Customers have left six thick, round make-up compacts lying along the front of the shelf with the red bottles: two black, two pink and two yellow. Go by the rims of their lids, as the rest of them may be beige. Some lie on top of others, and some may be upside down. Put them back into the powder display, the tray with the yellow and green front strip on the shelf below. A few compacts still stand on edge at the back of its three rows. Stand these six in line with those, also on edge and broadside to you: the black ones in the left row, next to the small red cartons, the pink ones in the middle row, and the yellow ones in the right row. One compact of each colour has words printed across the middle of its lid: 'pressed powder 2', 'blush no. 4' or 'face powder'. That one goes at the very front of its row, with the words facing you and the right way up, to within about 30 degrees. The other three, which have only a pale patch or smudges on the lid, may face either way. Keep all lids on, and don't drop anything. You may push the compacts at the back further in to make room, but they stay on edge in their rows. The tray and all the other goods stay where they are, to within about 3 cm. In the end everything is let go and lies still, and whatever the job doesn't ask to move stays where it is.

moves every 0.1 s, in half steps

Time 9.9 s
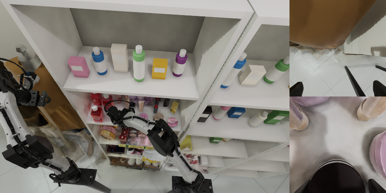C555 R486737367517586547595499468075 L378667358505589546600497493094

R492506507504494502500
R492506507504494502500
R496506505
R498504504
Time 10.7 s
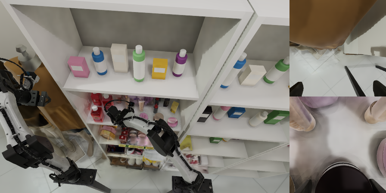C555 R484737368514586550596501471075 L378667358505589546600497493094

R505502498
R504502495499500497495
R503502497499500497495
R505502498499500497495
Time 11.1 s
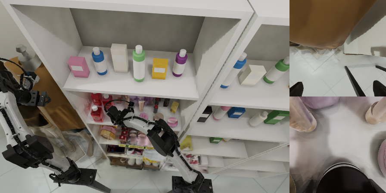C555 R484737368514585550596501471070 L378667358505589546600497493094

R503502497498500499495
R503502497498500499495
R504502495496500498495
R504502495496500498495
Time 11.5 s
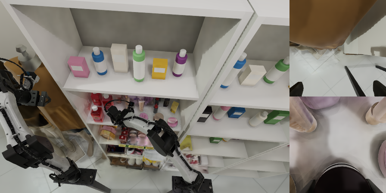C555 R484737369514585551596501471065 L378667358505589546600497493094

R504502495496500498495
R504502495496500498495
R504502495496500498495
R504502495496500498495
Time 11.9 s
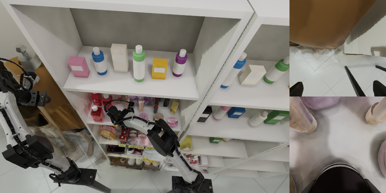C555 R484737369514585551596501471061 L378667358505589546600497493094

R504500495496500498495
R500470485490494502508
R497436472484488506500
R498436462473482507500
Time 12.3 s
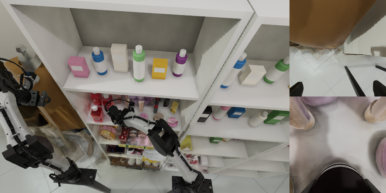C555 R484737368514587548596500472061 L378667358505589546600497493094

R494438455467476509500
R483440459467474514500
R480442462471474515500
R477442472480480515500
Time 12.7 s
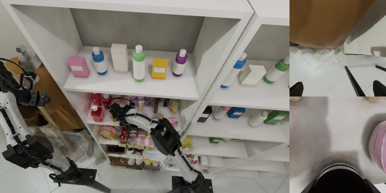C555 R487736361511595530598494482061 L378667358505589546600497493094

R476450476489484515500
R475454482493488515500
R475458487497490516500
R477462487498490514500
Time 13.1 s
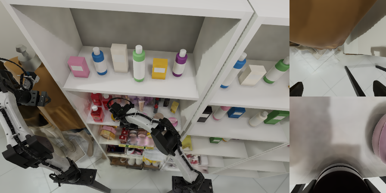C555 R486736357508597521599494488061 L378667358505589546600497493094

R477464487498490514500
R480468486496490514500
R481468489499492513500
R482466492501494512500
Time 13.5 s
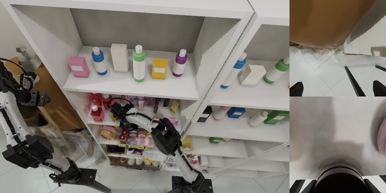C555 R486736356506598519599495491061 L378667358505589546600497493094

R484466493502496510500
R483466494504496511500
R485466495504496511500
R484464497504496511500
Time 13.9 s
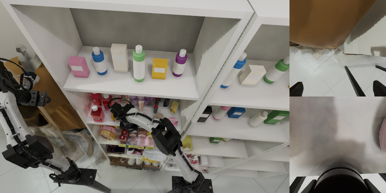C555 R486737354505599516600496492061 L378667358505589546600497493094

R482466501507498510500
R484468506507500508500
R489472510508500506500
R490482508506500505500
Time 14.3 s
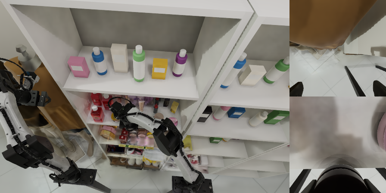C555 R485733354502599517600499492061 L378667358505589546600497493094

R492490507
R492494507
R493496506
R493496506
R493496506
R493496506
R493496506
R493496506
R496496505
R498498504
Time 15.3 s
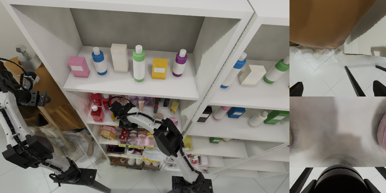C555 R484732355501598518600500493061 L378667358505589546600497493094

hold
hold
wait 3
R497510497
R496518494
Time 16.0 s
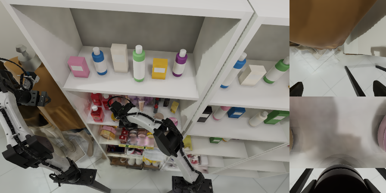C555 R484732355501598519600500493061 L378667358505589546600497493094

R494526489
R497534483
R503542479
R506542481
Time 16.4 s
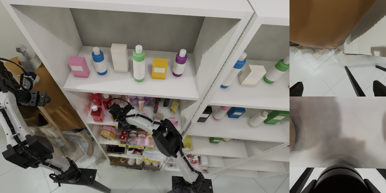C555 R482734354500598519600501494061 L378667358505589546600497493094

R507544484
R508546486
R510552487497504497500
R513564486494504493500
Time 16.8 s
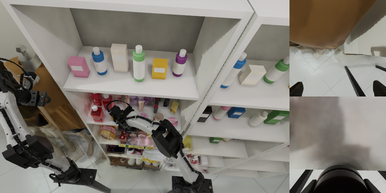C555 R482737353500598521600501494061 L378667358505589546600497493094

R514570484493504492500
R515578482490504493500
R515582482488504492500
R516586483488504492500
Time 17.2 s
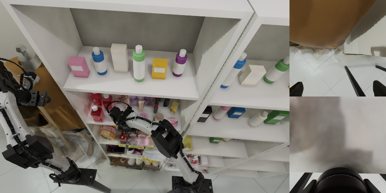C555 R482739353500597523600502494061 L378667358505589546600497493094

R517588481487504494500
R516594479487504494500
R517596477486504492500
R519592473486504492500
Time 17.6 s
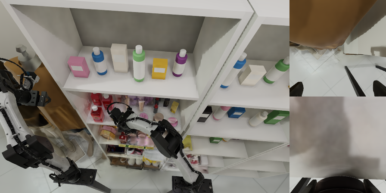C555 R482741353498597524600503494061 L378667358505589546600497493094

R518588471486504492500
R517588466486502492500
R514570465490504493500
R512552464494504495500
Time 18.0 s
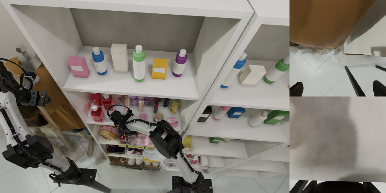C555 R482745351499597524600503494061 L378667358505589546600497493094

R508544453504504495500
R509538442513504495500
R505532430528506495500
R497522428542506499500
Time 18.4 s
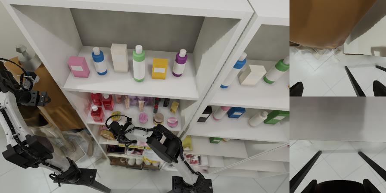C555 R483751340502595530600499497061 L378667358505589546600497493094

R497538457543508502500
R506560487536512503500
R514578513530514502500
R523592521526514501500
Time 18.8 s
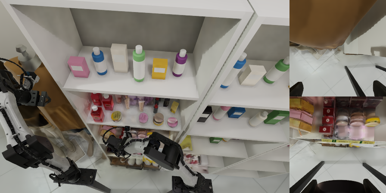C555 R480754335499588547600503497061 L378667358505589546600497493094

R528618517526512496500
R532634512528510497500
R527622508525508498500
R522616510529508500500
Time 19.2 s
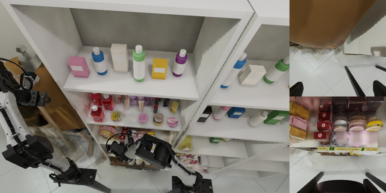C555 R482767336500583556600504495061 L378667358505589546600497493094

R516610518531508503500
R520604518530506502500
R528606526520506500500
R527602537512506499500
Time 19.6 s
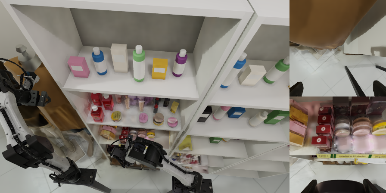C555 R482781339498575566599508494061 L378667358505589546600497493094

R527602543507506499500
R526602554503504497500
R534602561502504495500
R534598555501502492500
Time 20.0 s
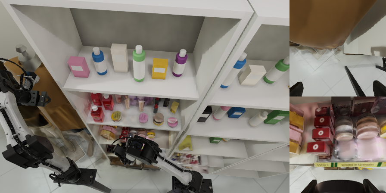C555 R481792347497573569599512491061 L378667358505589546600497493094

R534598555500500491500
R534596551498496490500
R533594548495496491500
R534580531495496491500
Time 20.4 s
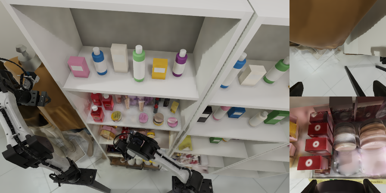C555 R481800357498571570599512491061 L378667358505589546600497493094

R535578520493496492500
R534576513493496492500
R533576515493496492500
R538576513493498492500
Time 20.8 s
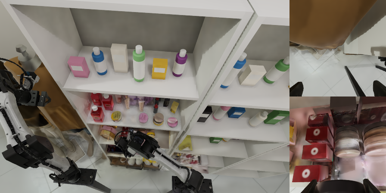C555 R481803362497571571599512492061 L378667358505589546600497493094

R541572507492498490500
R540570503493498492500
R539568500493498492500
R540570498491498491500
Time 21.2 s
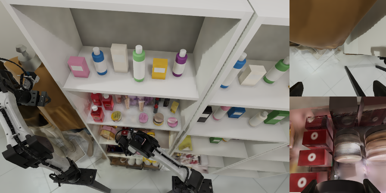C555 R481806365497570571599512492061 L378667358505589546600497493094

R540570498491498491500
R541566497491498491500
R542564490491498491500
R543562487491498491500
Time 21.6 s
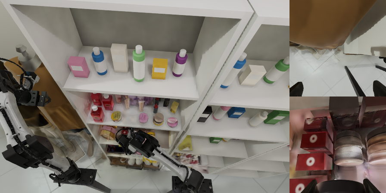C555 R480807367497570571599513492061 L378667358505589546600497493094

R542562484491498491500
R541560483491498491500
R542560484491498491500
R542558486493500492500
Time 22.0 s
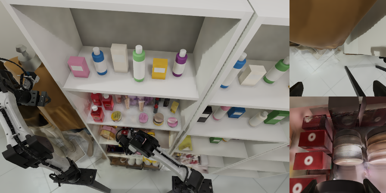C555 R481808367497571570599512493061 L378667358505589546600497493094

R540552485493500492500
R525534489496500494500
R507512494
R496498500
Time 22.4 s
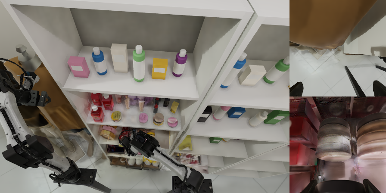C555 R486815365500573568599508492061 L378667358505589546600497493094

R495496502
R496498500
hold
hold
R498498505504498500500
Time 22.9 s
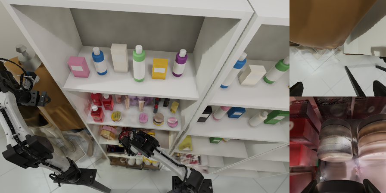C555 R486814365499573568599508492061 L378667358505589546600497493094

R497500512509498500500
R498500514512498499500
R502504516514498498500
R505504518517500497500
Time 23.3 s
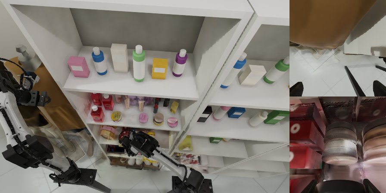C555 R484815367497570571599510495061 L378667358505589546600497493094

R505502518515500496500
R506498520517500497500
R505494524519500497500
R505494524519502497500
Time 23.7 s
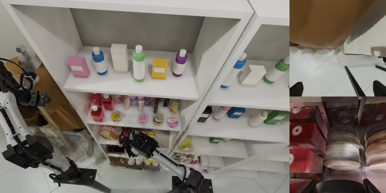C555 R484816368495566575600510498061 L378667358505589546600497493094

R506496525519502497500
R506498525520502496500
R507496523519502497500
R510500522517502497500
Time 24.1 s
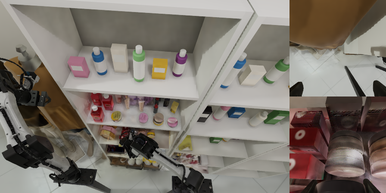C555 R483816370494561579600509500061 L378667358505589546600497493094

R510500522517502497500
R508500521516502498500
R510504518512504499500
R511506514509504500500
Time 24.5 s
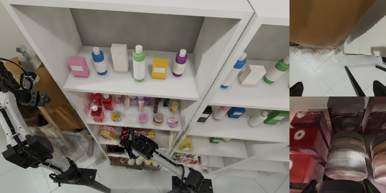C555 R483818372493557582600508502061 L378667358505589546600497493094

R511506514507506499500
R512506512506506501500
R511506509504506500500
R512502508504504500500
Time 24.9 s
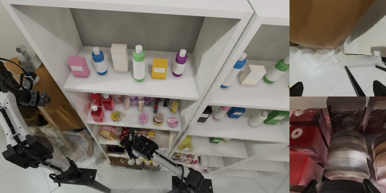C555 R483820372493556582600509502061 L378667358505589546600497493094

R512500508504504500500
R511498509504504500500
R512498508504504500500
R512498508503506499500
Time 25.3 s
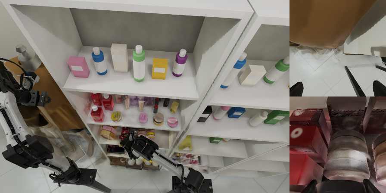C555 R483820372493556583600509503061 L378667358505589546600497493094

R512498508503506499500
R510498507
R509500504
R505500502
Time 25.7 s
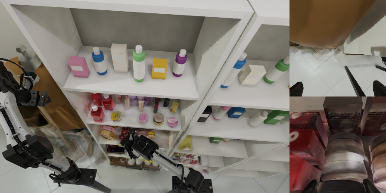C555 R484820373495555583600508501061 L378667358505589546600497493094

hold
hold
hold
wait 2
R498500495508498501500
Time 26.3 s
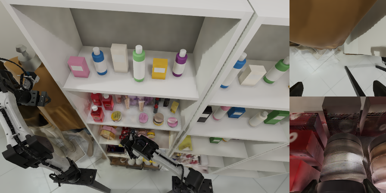C555 R484819374495554584600508500061 L378667358505589546600497493094

R493498490519498502500
R495498491523498502500
R497496492527498499500
R492492494521498498500
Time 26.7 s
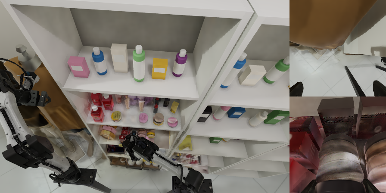C555 R486820374496546589600510499061 L378667358505589546600497493094

R492494494512496497500
R490494493506496496500
R490496493503496497500
R490496493
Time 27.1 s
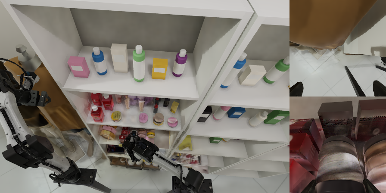C555 R486820374497543590600509499061 L378667358505589546600497493094

R488496492
R488496492
R488498492
R490498493
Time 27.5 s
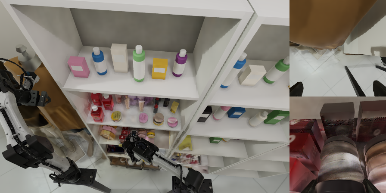C555 R485820374497542590600508500061 L378667358505589546600497493094

R494500495
R496498498
hold
hold
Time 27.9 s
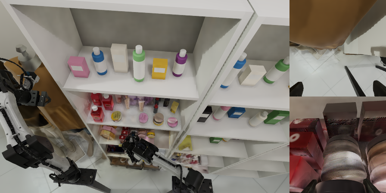C555 R484820373496542591600508501061 L378667358505589546600497493094

hold
R490492502499498502514
R480482504501498503509
R472466498502496505500
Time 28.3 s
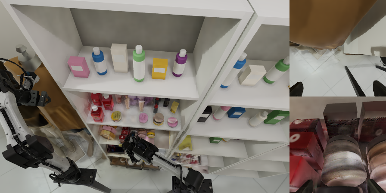C555 R484819373495542591600508501072 L378667358505589546600497493094

R465450495504496506500
R467434485502498505500
R464414482503498508500
R461386474506500511500
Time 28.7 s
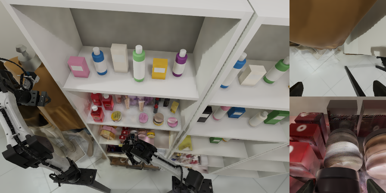C555 R484817367494544590600504504071 L378667358505589546600497493094

R463370466507502514500
R486388454505506513514
R506412448503508512514
R526434444502510510508
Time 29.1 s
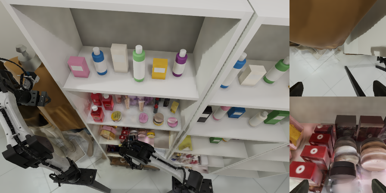C555 R484804358493543590600504505084 L378667358505589546600497493094

R524454462501510507500
R515434452496516509500
R506404439492520514500
R512372429486524511500
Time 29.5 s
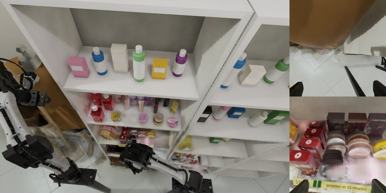C555 R489800349497546589600503502084 L378667358505589546600497493094

R519362429482526511500
R550366457478532505500
R583376476474536499500
R598382487470534493500
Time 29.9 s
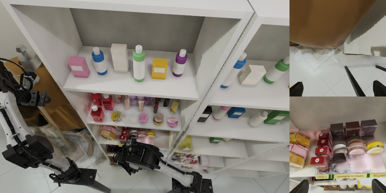C555 R488773341501552585599514490084 L378667358505589546600497493094

R602384489468532492500
R602382489467530491500
R600382482465528491500
R600382477464526488500
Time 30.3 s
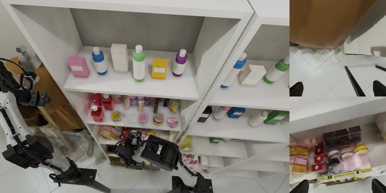C555 R496752343509561579596516477084 L378667358505589546600497493094

R603384476462526487500
R608384474460526486500
R606380475460526486500
R605376477461526489500
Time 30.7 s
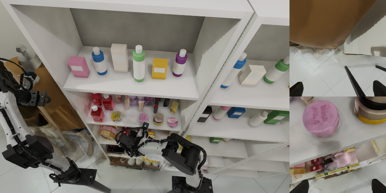C555 R505732343516570569593514465084 L378667358505589546600497493094

R607376478461526489500
R606414499462524487500
R600450517463520485500
R591480526465516484500
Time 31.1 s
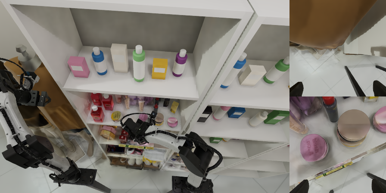C555 R514718349523577560587511452084 L378667358505589546600497493094

R569492507470508484500
R549502504475502487500
R538514504479498488500
R536520508481498489500
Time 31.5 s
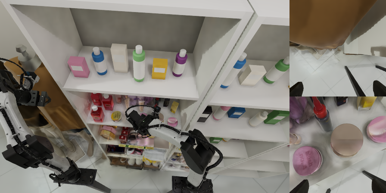C555 R519718354526580555587506450084 L378667358505589546600497493094

R536516512484500491500
R527510512487500494500
R519506511489498495500
R517504512490500498500
